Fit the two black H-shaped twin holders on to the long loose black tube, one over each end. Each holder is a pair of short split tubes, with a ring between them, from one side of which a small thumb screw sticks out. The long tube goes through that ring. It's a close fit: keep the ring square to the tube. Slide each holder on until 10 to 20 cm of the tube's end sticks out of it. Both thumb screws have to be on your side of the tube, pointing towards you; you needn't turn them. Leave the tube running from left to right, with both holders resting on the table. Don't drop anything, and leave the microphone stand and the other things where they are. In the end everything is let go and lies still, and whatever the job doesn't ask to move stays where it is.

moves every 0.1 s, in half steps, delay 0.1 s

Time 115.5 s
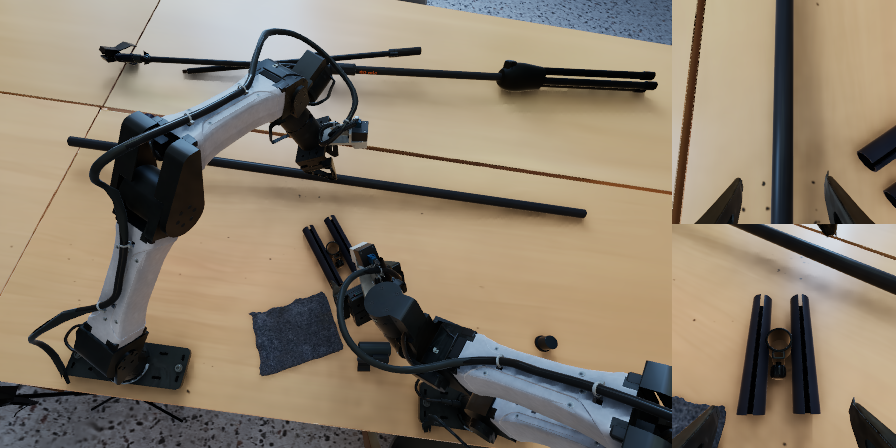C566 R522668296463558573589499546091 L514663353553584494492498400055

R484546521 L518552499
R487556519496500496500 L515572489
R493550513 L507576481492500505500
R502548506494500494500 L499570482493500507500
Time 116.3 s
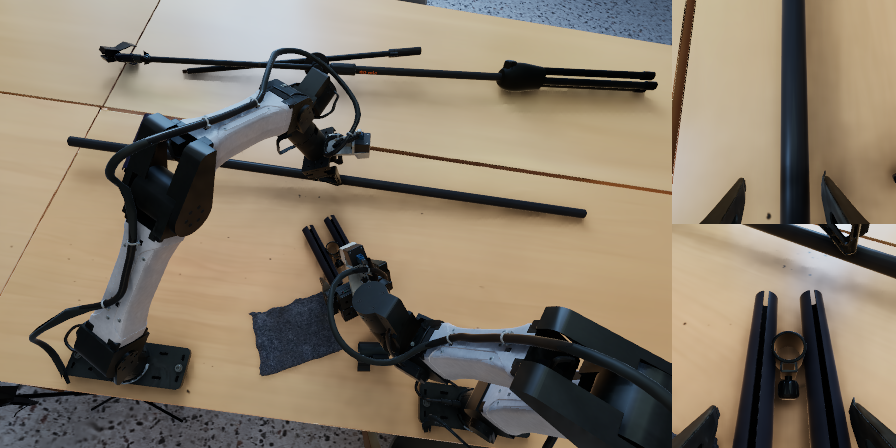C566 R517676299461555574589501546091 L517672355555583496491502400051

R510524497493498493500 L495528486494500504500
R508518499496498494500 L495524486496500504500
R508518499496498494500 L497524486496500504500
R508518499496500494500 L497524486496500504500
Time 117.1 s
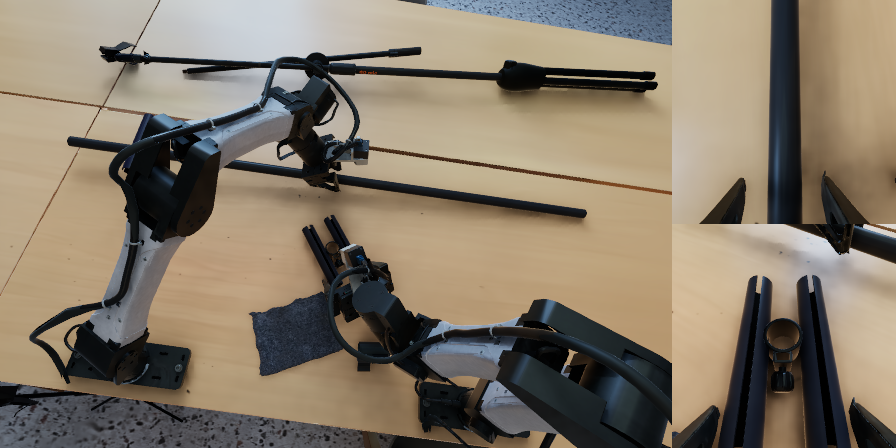C566 R519679299463558573589500545091 L517676353554584494491499400051

hold
hold
hold
R500500500500500500460 L500500500500500500460
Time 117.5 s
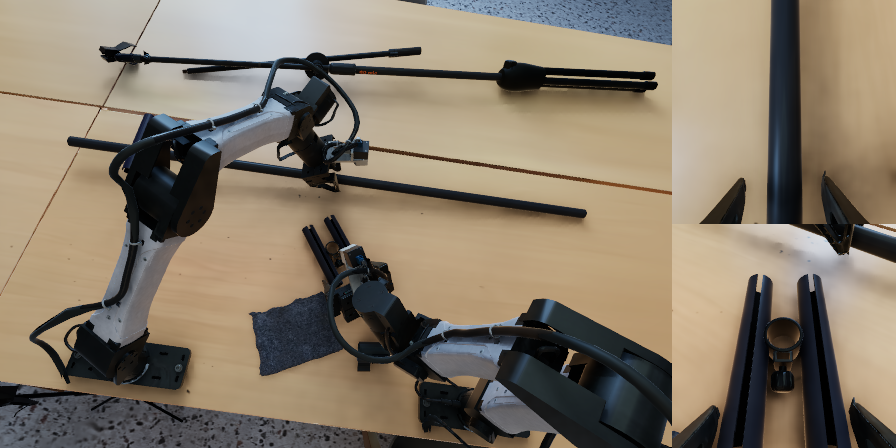C566 R519679299463558573589500546091 L517676353553584495491499400051

R500500500500500500460 L500500500500500500460
R498500500500500500460 L500500500500500500470
R498500500500500500460 L500500500500500500478
R498500500500500500460 L500500500500500500478
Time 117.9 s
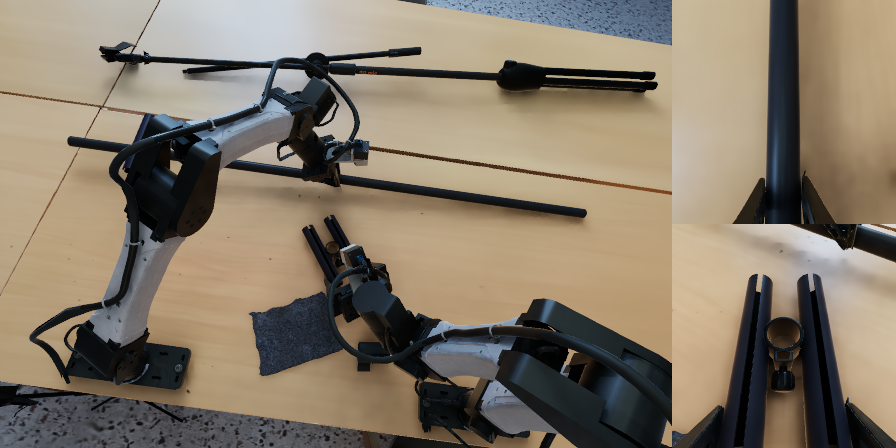C566 R519680299463558573589500546083 L517676353553584494491499400023

L500500500500500500478
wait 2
L500488500500500496490
L500476500500500494490
R514474505500504502490 L500466500499500492490
R529446510502508506490 L500454500499500488490
R566418521506516504490 L500446500499500486490
R593402533512522503490 L502440498499500484490
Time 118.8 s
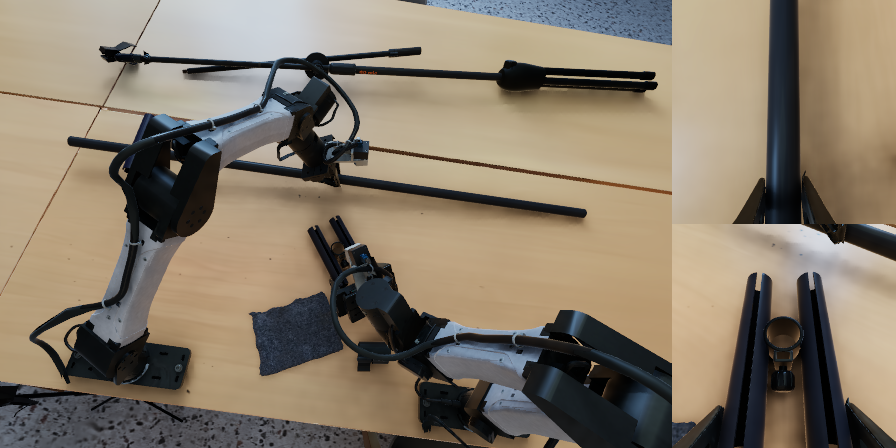C566 R523678299467562571590498543083 L517676353553584494491499400023

R618392541520524498490 L504440498499502484490
R632398540523522490490 L504442498499502484490
R641410535520522480490 L504440500499502484490
R641414535520522474490 L504442500499500484490
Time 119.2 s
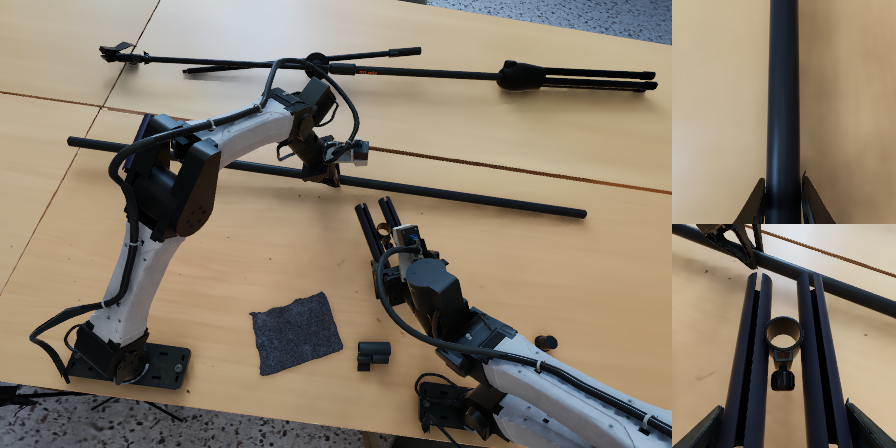C566 R542666303480560577595493529083 L517676352553584494491499400023

R642412539518524470490 L504440500499500484490
R640400547520524470490 L504440502501500486490
R642392549520524468490 L506442502501500486490
R646394546519522464490 L510444505503500486490
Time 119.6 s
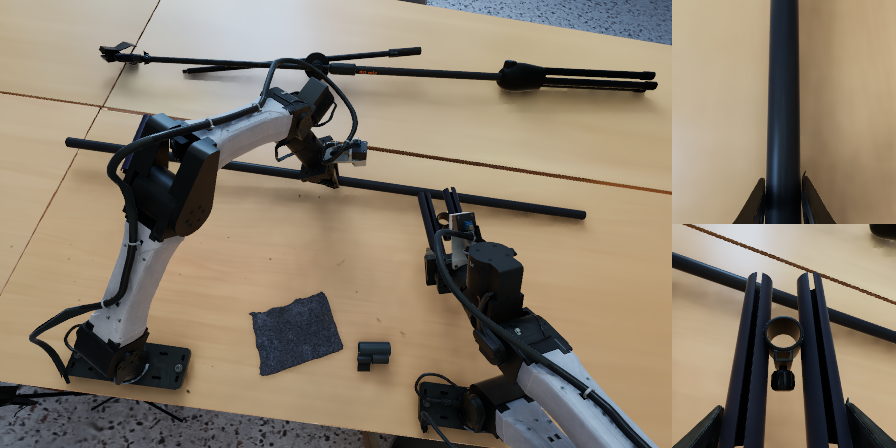C566 R569659307506561579597478510083 L516676351554584492491497400023

R648402542513520461490 L512450505505502488490
R652408542509518457490 L510464503503502492490
R654414542504514456490 L508484501
R658416542502510454490 L504496504
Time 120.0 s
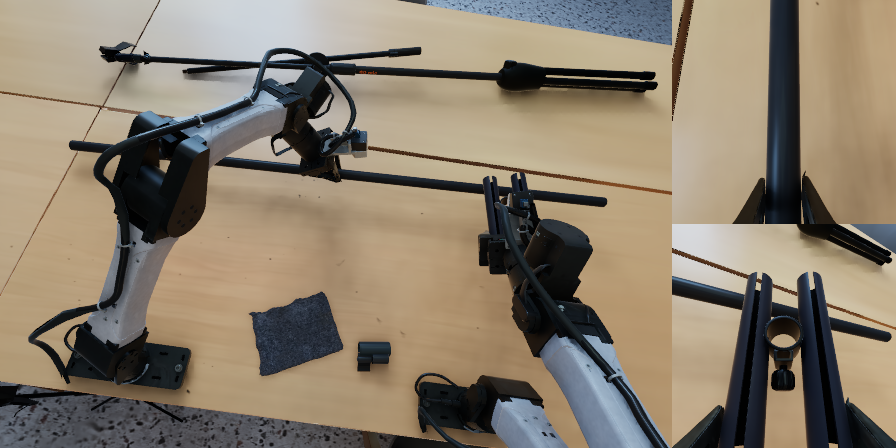C566 R600649312534557575590458491083 L517669352559581492491497400023

R660420541498504450490 L504500506
R662424539494500446490 L504500506
R663434537490492445490 L504500506
R665440535485488441490 L502500506
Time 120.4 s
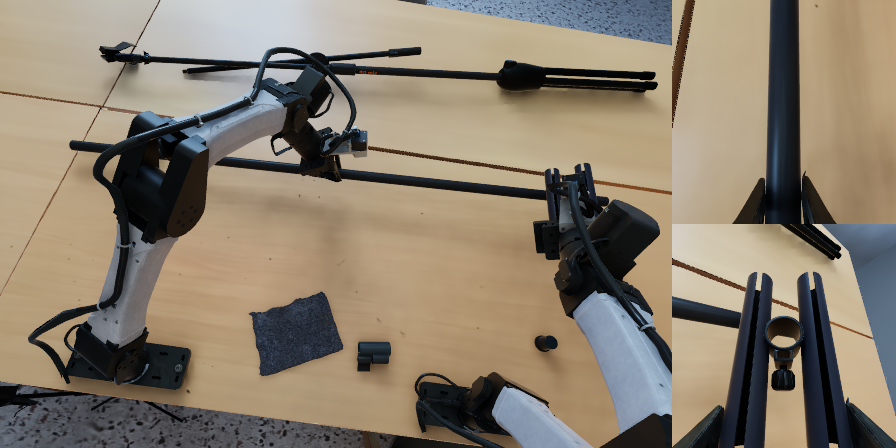C566 R625644316551553568580441486083 L517669352559580493491497400023

R665450533479482437490 L502504504
R663458531473478434490 L500506502
R663476529466472428490 L498508500
R663488527460466423490 L498508500
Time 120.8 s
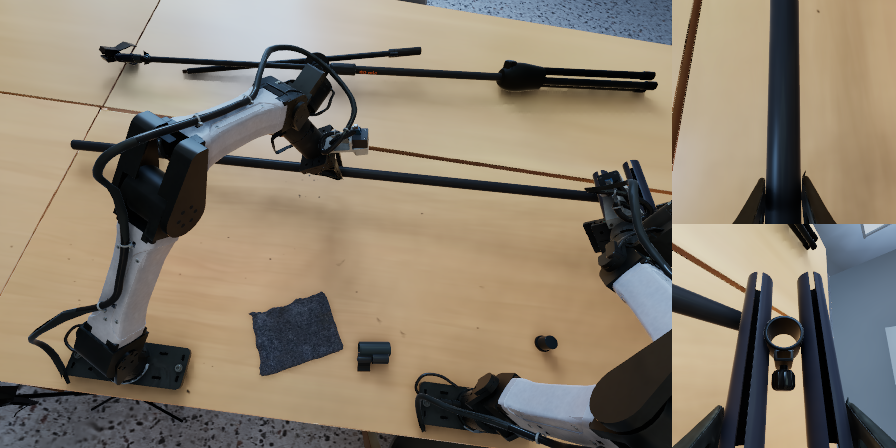C566 R658644319564546562559419500083 L517668352560580493491498400023

R640512523453462417490 L498508500
R618530521449458416490 L498508502
R572532524458460429490 L498508502
R540524529467464444490 L498508502
